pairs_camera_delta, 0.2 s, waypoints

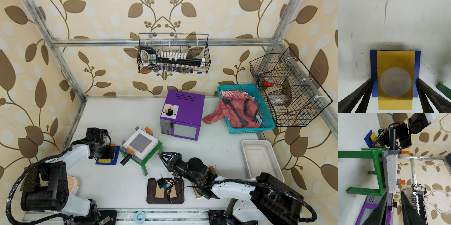R -35 191 784, -81 -37 44, -9 -67 -74, 25. L -339 221 954, 3 32 95, 100 2 -4, 83. Camera 907, -1 -63 -78

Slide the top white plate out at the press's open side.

R: grip=-1 | L: position x=+1 y=-2 z=-2 rotation rx=+0.5 ry=+0.2 rz=+0.3 grip=+1
